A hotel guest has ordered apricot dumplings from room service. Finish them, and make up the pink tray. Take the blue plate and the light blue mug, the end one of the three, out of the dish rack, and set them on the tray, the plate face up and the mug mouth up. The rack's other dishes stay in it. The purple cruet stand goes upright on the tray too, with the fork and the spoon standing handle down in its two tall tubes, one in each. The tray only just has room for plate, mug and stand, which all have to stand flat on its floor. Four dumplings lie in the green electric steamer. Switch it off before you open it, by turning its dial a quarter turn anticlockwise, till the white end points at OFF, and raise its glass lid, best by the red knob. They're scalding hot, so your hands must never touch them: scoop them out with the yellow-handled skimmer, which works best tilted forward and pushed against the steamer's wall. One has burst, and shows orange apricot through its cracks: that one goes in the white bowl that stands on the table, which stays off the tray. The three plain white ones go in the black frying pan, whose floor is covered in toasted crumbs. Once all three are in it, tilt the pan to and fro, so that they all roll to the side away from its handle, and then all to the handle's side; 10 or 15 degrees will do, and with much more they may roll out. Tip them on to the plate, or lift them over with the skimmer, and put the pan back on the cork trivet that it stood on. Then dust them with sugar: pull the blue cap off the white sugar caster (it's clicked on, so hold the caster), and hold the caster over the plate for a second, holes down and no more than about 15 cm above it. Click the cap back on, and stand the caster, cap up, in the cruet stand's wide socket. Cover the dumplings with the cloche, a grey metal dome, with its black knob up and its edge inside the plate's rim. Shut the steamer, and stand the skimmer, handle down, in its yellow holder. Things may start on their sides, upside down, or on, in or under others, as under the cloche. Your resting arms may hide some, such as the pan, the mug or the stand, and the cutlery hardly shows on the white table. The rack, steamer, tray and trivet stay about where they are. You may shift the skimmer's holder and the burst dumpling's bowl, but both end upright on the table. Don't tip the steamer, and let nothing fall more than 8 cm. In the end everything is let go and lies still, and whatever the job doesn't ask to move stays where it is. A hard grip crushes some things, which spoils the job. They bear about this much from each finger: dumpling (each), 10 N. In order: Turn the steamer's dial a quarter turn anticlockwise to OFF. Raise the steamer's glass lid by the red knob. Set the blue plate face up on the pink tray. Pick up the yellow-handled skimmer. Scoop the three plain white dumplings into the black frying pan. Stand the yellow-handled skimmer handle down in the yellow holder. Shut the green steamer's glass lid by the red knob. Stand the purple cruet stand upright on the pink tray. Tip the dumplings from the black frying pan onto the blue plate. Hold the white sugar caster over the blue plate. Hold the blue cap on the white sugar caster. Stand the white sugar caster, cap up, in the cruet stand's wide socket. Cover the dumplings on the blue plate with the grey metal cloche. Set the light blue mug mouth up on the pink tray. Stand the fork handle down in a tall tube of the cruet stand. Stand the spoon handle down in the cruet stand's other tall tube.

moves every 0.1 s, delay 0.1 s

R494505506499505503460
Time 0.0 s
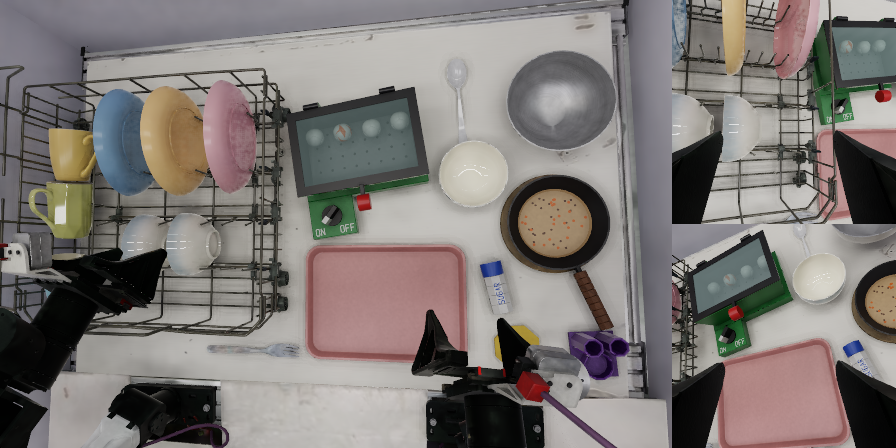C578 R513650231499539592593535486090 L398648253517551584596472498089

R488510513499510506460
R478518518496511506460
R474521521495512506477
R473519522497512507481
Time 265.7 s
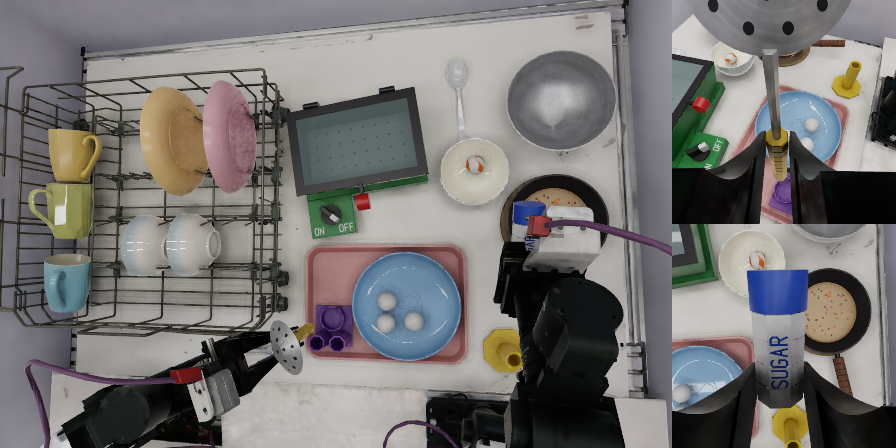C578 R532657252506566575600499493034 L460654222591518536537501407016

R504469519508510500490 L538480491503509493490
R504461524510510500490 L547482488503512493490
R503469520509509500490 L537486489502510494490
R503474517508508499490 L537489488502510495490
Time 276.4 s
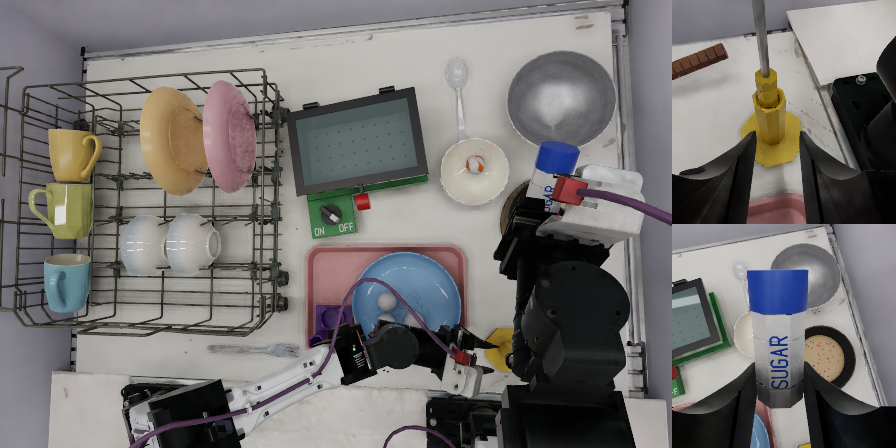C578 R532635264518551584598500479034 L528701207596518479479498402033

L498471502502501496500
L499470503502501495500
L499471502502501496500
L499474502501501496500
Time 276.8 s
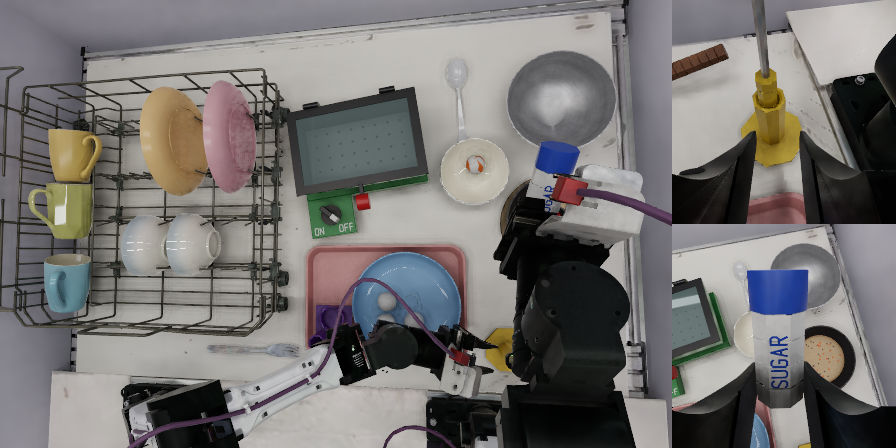C578 R532635264518551584598500479034 L528698207596517478478499402033

L499483502
L499496501
L499506500
L500508500
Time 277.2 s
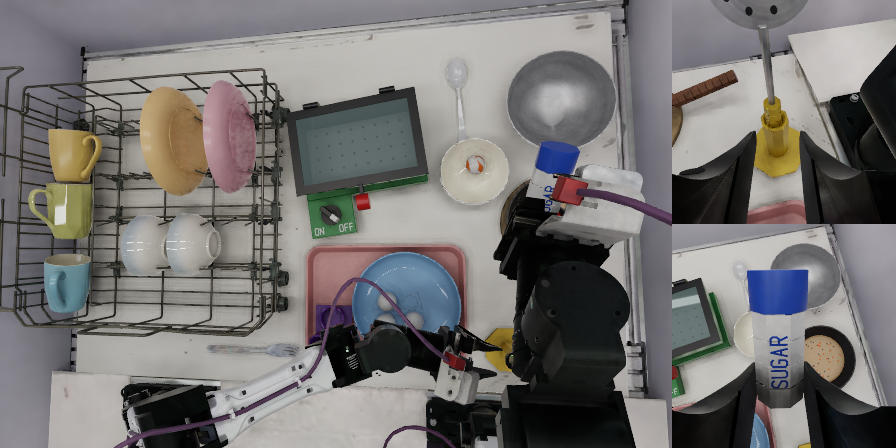C578 R532635264518551584598500479034 L528692208597513478478501403033

L500508500
L500508500
L500506500
L500506500
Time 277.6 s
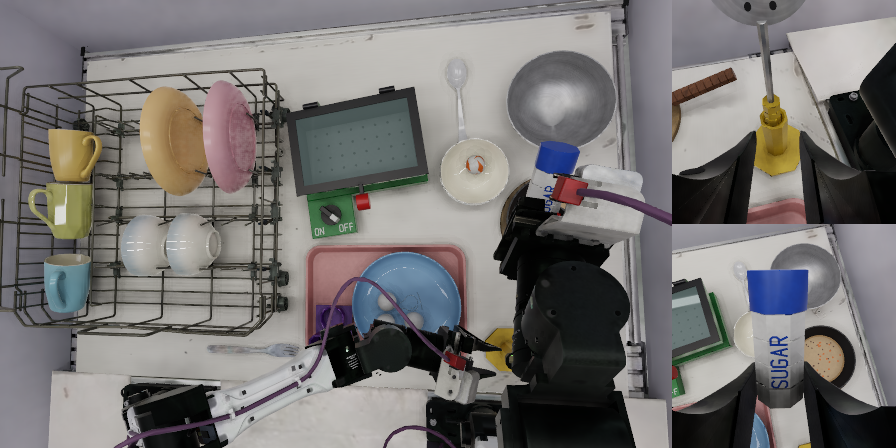C578 R532635264518551584598500479034 L527692208596514478477501403033

L500506500
L501505500
L501505500
L490500501495500504540
L479495502491499506540
L469484506489498507532
L464467508489497504507
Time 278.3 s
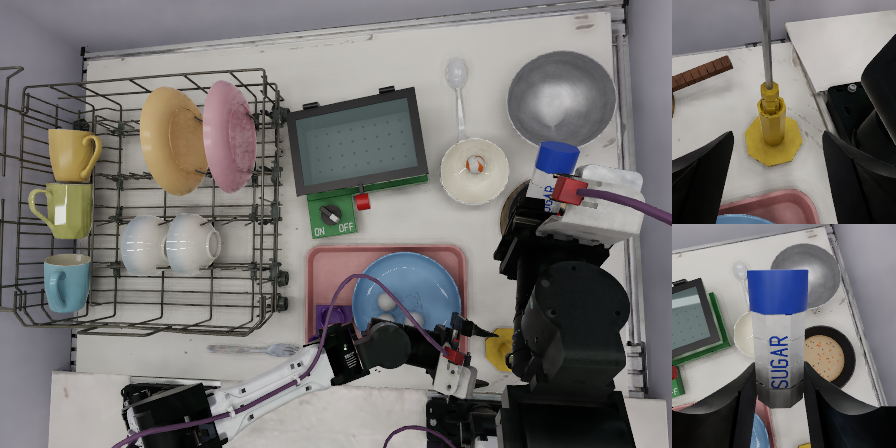C578 R532635264518551584598500479034 L524696208596518478478495403072

L466447510492497500500
L477450505495498497500
R497498499501496497490 L476457504494499499500
R495497497502493494490 L473466503492499501500
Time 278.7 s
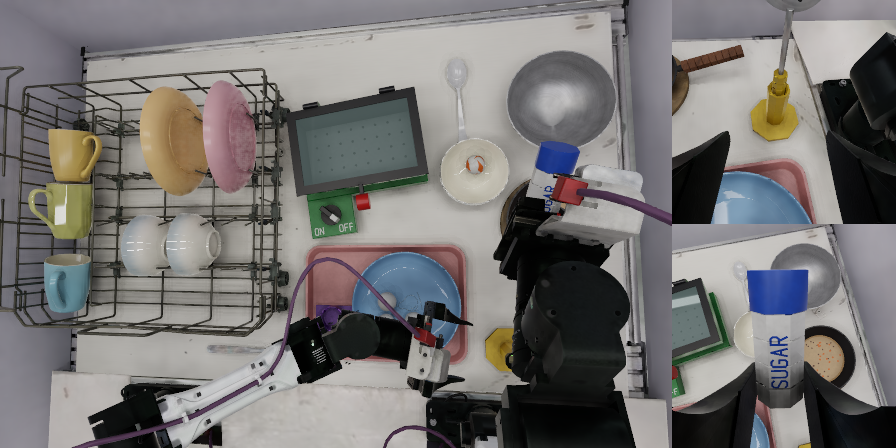C578 R532635264518551584598500479034 L515683213597518481483488402077

R493496496502490490490 L466469505490498504500
R493497497502491492490 L472470505492498502500
R489497497503489491490 L473464504492498501500
R486500495504487490490 L472464502491498502500
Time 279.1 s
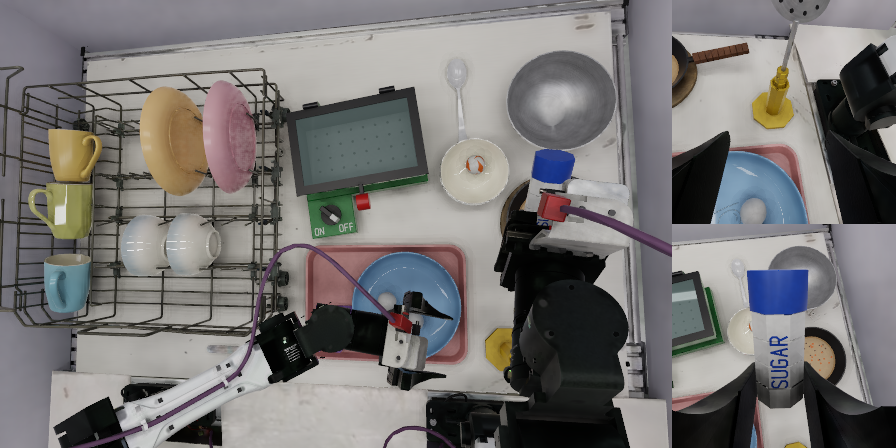C578 R531634261516548586599493486034 L507676217597519483486481403077

R483501491504485488490 L466465503489498504500
R486498494504488491490 L473472502492499503500
R487496496504488491490 L474469503492498502500
R487497496504488491490 L475469502491499502500
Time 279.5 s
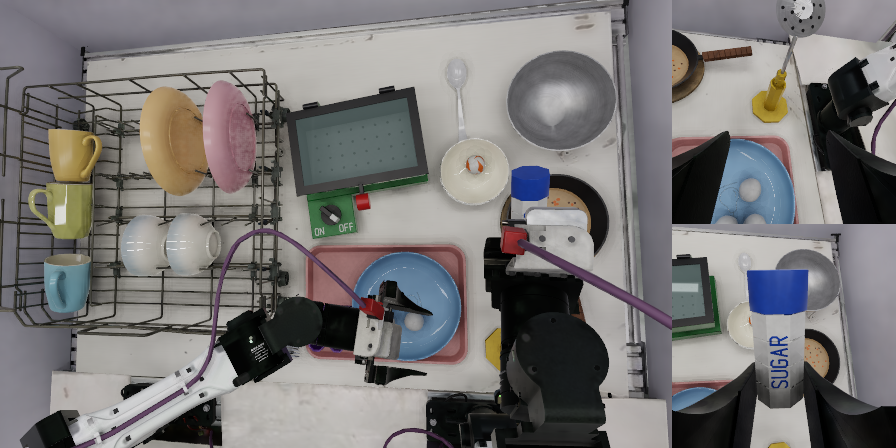C578 R528635257510546588599485496034 L500668219597520484489475404077

R484502494503486489490 L472464504490498503500
R486501495503488491490 L476465503493498501500
R486499495504488491490 L477457504493498500500
R486498495504487490490 L478452503492499500500
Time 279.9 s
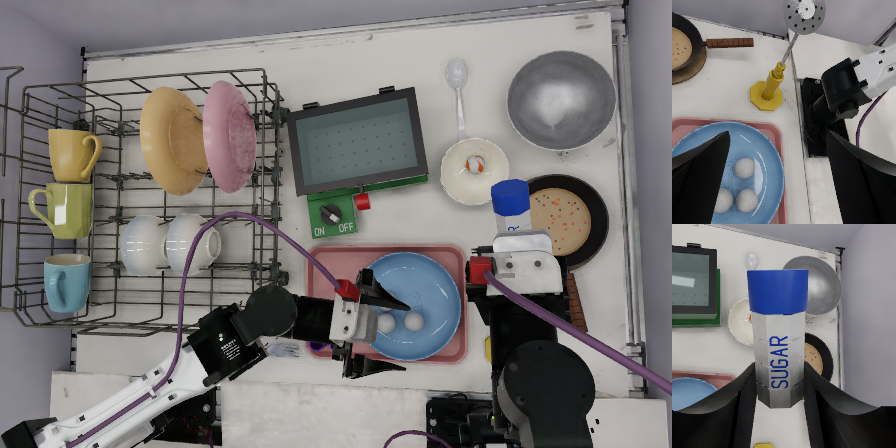C578 R525635253504543590597476507034 L492662222596523486495466406077

R483501493504485489490 L476447505491498501500
R486500496503488491490 L480455504493498500500
R486500495504487490490 L477457500490499502500
R484500494504487489490 L473460497486499505500
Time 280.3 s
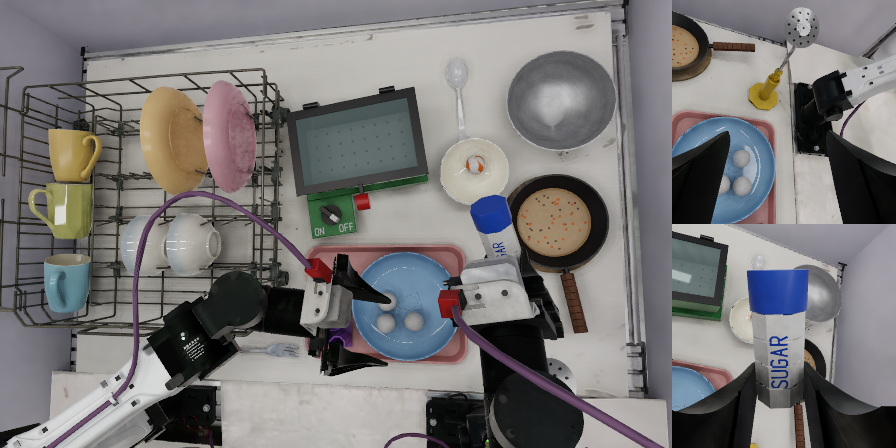C578 R521635250497540591593467517034 L487651225596524488498459409077

R483503492503485489490 L471459497484499507500
R481501490504484488490 L472452502488498504500
R483501490504484487490 L474449502491498501500
R483503491503485487490 L479453500494499499500
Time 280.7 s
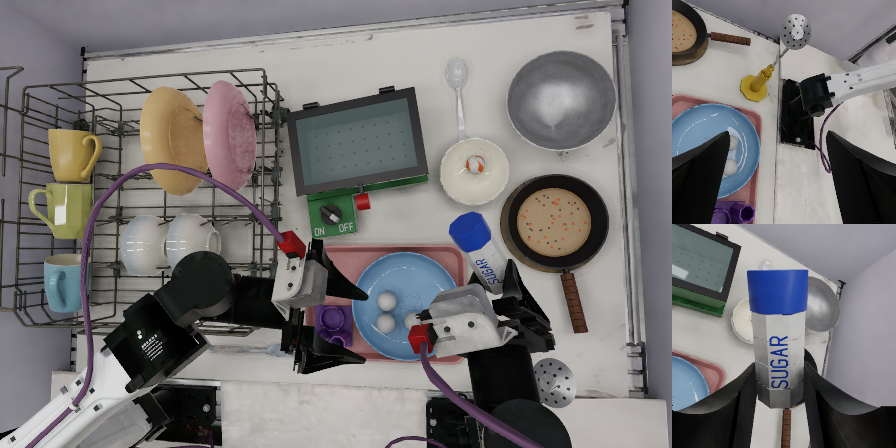C578 R517635246489538592585456528034 L480641229595527488504449414077

R481504489503483486490 L483459500496499498500
R479505486503482484490 L486463499498499498500
R477507483503479482490 L490471497
R477508481503479481490 L493478495
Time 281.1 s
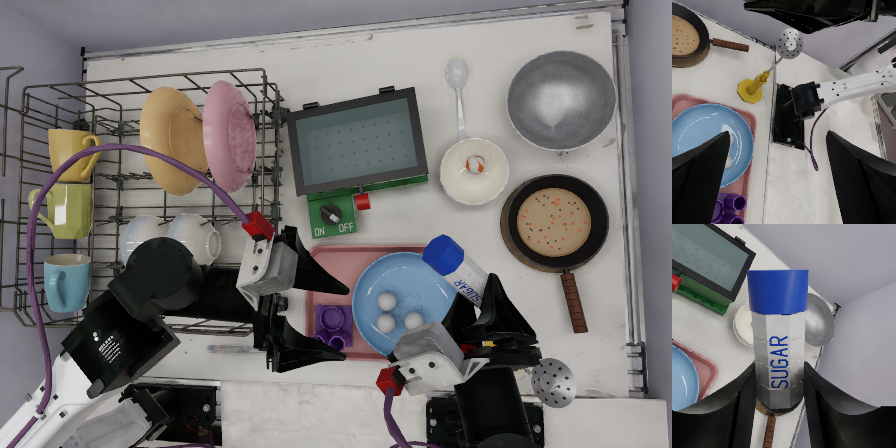C578 R511634240477535591573444540034 L477632231596526490505447415077

R480509482503480480490 L495486494
R479510482502480480490 L496489494
R480510483502481481490 L497487495
R483510486502484483490 L497487495
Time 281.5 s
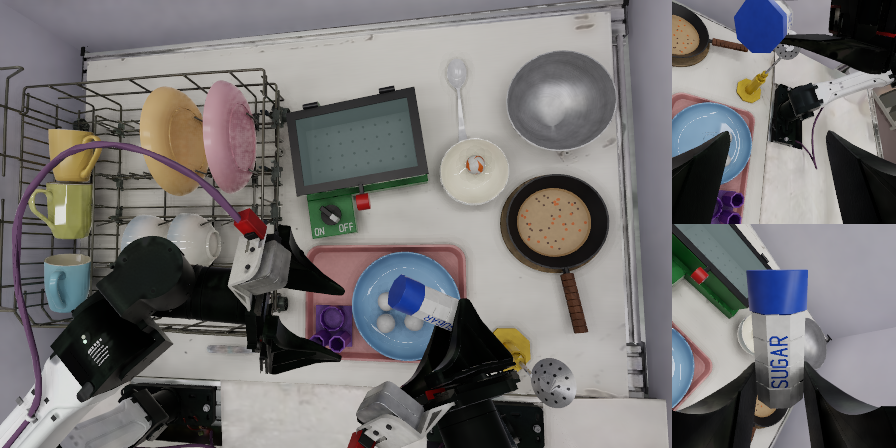C578 R504634233462534586552431551034 L476632231596527489506446416077

R487510489501488485490 L497487496
R490509492501491488490 L498489497
R492508494500493490490 L498492497
R494506496500494492490 L498494498
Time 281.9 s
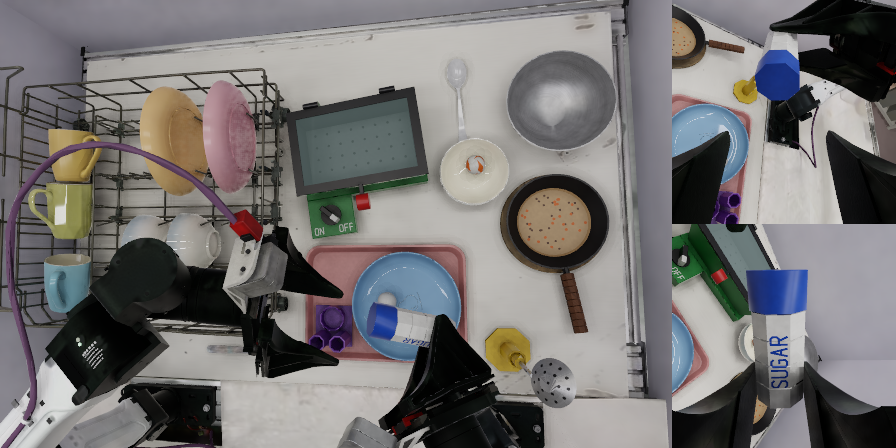C578 R499635229454536581537425555034 L476629230596525489505446416077

R494506497500495493490 L499497499
R493504496500495493490
R492503495501494494490 L501502501
R493503496500495495490 L501502501
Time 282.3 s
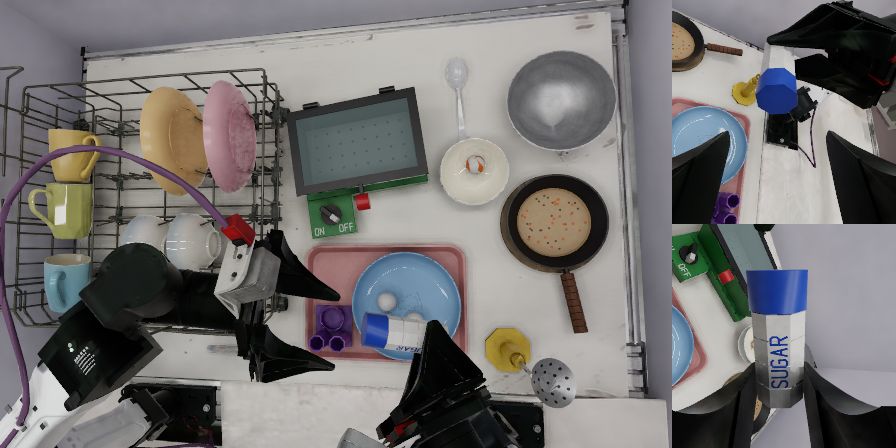C578 R497636227450538578530423556034 L475628230596525489504446416077

R497502500500498496490 L501502501
R499502501500500497490 L501502501
R499502502 L501502501
R499501502 L501502502
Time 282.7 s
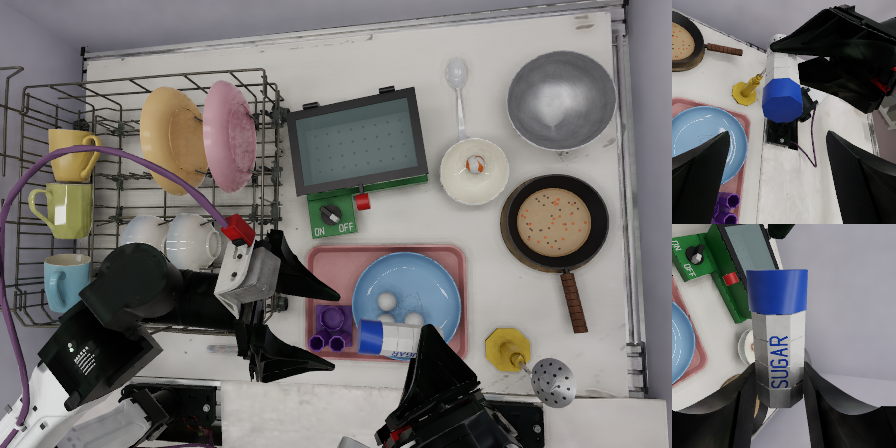C578 R497636226449538577527422556034 L475628230596525489504446416077

R499502502 L501502501
R499502502 L501502501
R499502502 L501502501
R499502502 L501502501
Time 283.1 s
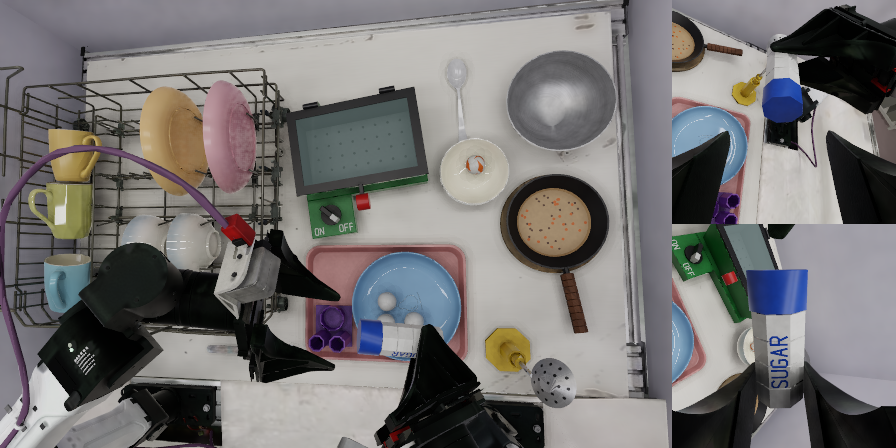C578 R497636226450538578527422556034 L475628230596525489504446416077

R499502502 L501502501
R499501501 L501502501
L501502501
L501502501
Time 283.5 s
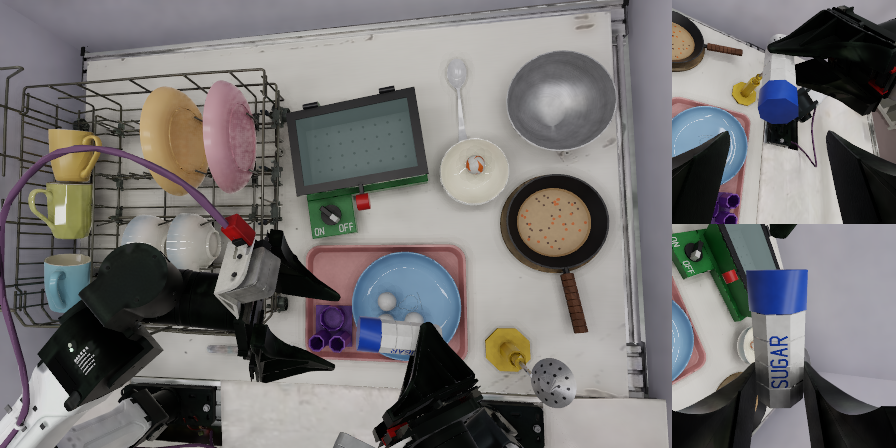C578 R496636227450539577526422557034 L475628230596525489504446416077

L501502501
L501502501
L507502502501499500500
L514503503502499499500
L519505502
L522505500
L521504498
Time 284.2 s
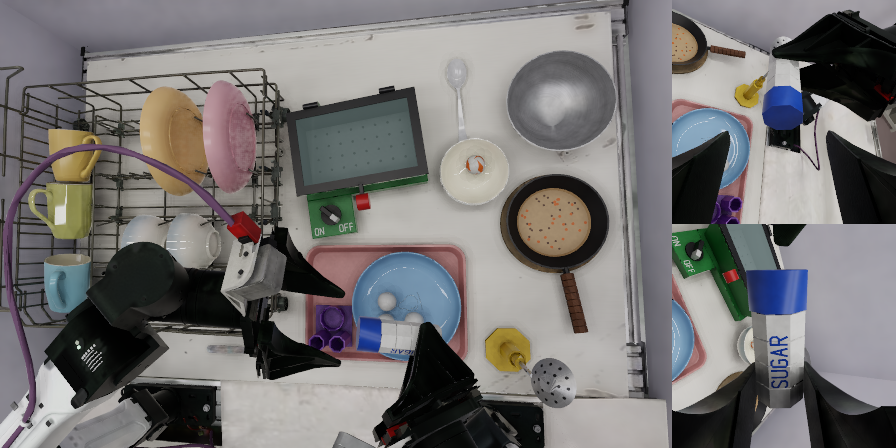C578 R496636227450540577526422557034 L477629230596525490505447416077

L515501499
L513499500
L512498500502500499500
L514499498
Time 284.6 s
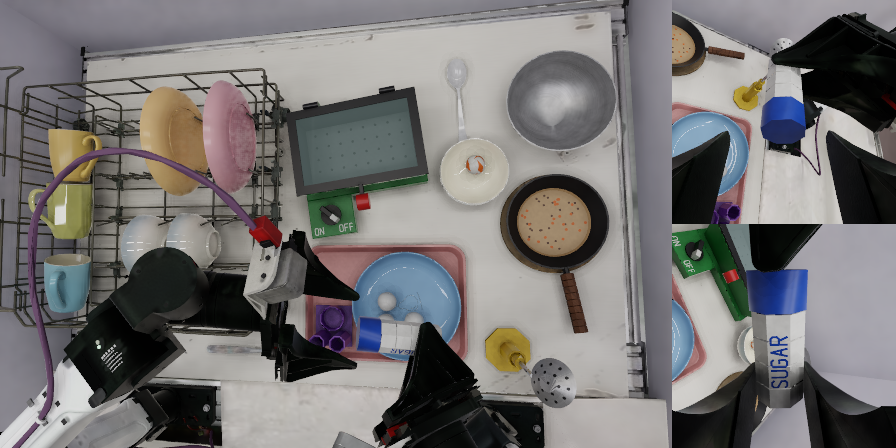C578 R496636227450540577526422557034 L481631229596525490505447416077

L512499499
L511500498
L510500498
L509498498
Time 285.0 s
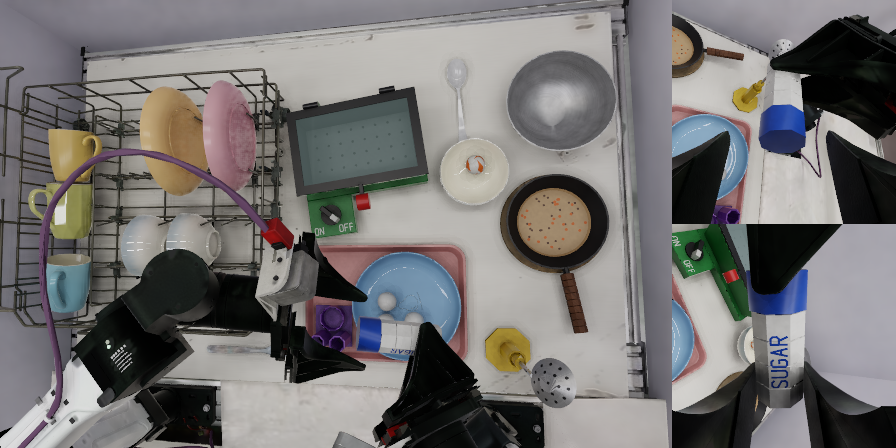C578 R496636227450540577526422557034 L483632229596526489505447415077

L508498499
L507498500
L506498501
L506498501
L506497500
L505498500501501499460
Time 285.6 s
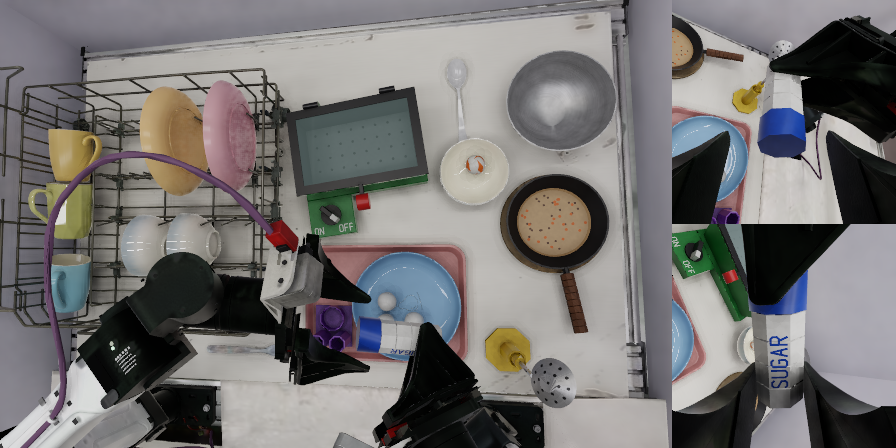C578 R496636227450539577526422557034 L484632229596525490505447415077

L503498500501501499460
L501498500501501499460
L500500501501500500461
L499501502501500500464
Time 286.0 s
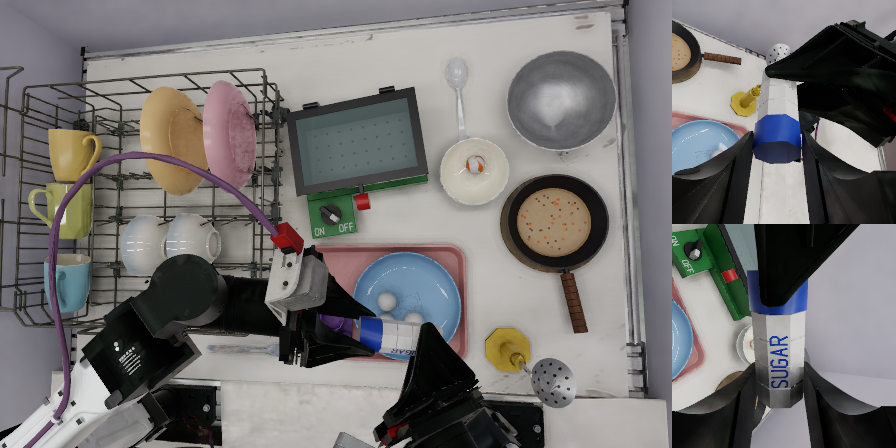C578 R497636227451539578526422556034 L486631228596525489503448415036

L499501502501500500465
L499501502501500500465
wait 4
R499501499500498500490
R499502497500496499490
R502503497499496499490
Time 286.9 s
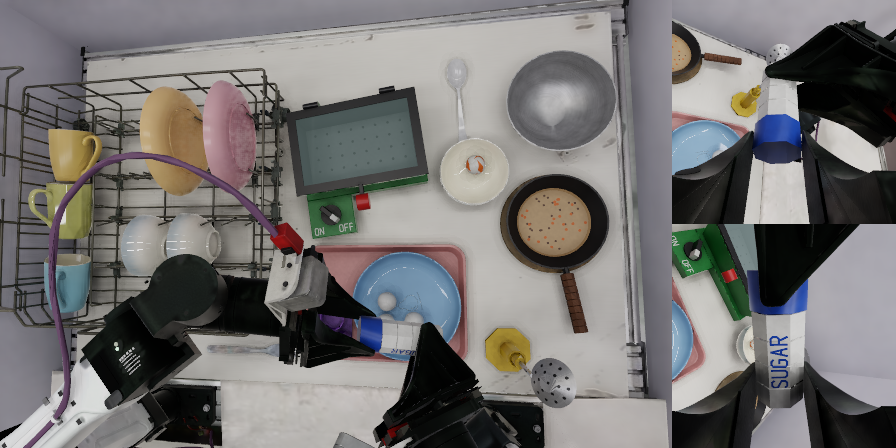C578 R497636227450539578526421556034 L486631228596524488503448415036

R504504496499496500490
R504506494499494499490
R503508492499491499490
R507510494499494498490 L499502501
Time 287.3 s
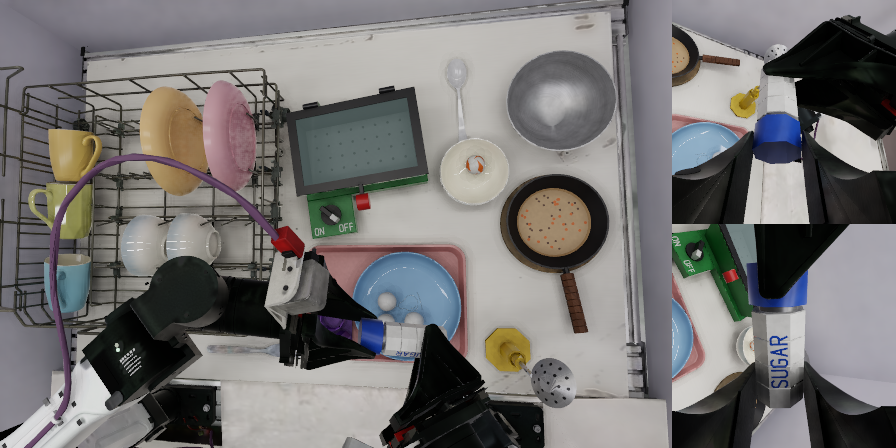C578 R499636226448539576524421557034 L486630227596524487501449414036

R509510496499497499490 L499502502
R507511498498498499490 L499502501
R505515501496498498490 L499502500
R505516502496499498490 L499501499
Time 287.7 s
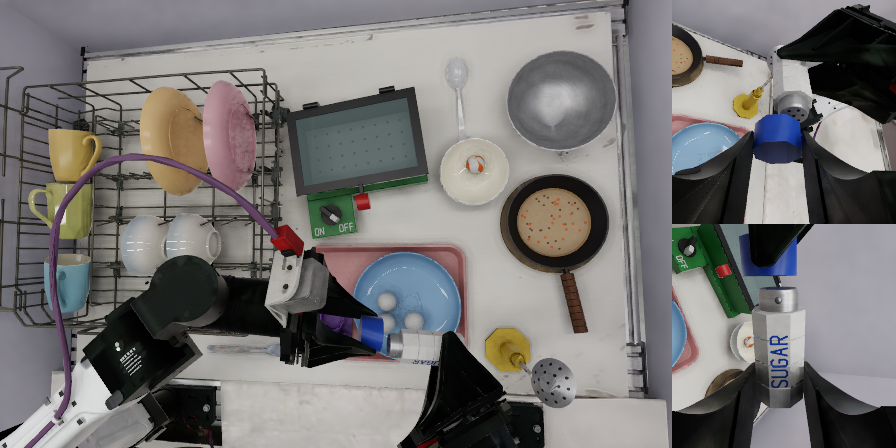C578 R503634225449536578526420554034 L486631228596524489503449414036

R504516501496499498490 L499501498
R503515501496499498490 L499501498
R504516501496499499490
R505517502495500499490
